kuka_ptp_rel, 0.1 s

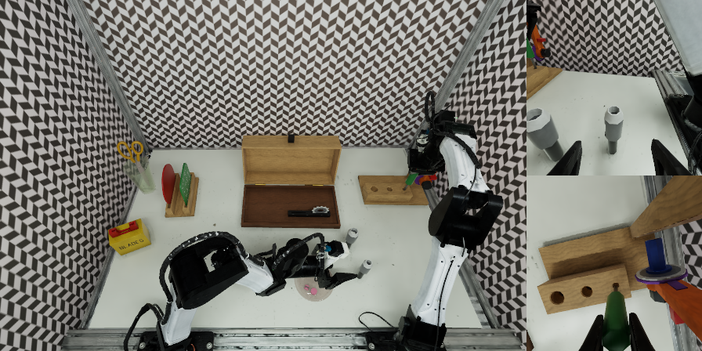R joints -17 129 129 -72 -1 -3, 485 -440 152, 27 -6 -96, -22 -98 0, 22. L joints -62 113 45 58 21 2, 180 -165 121, 10 -98 -17, -99 -11 3, 64. Camera -119 57 879, 63 1 -77, 0 -100 -2

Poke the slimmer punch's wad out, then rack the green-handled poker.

R: GRIP(0.0)
L: PTP_REL {A1 0.76, A2 -3.45, A3 -1.76, A4 -2.35, A5 -0.12, A6 0.06}
L: GRIP(64.8)
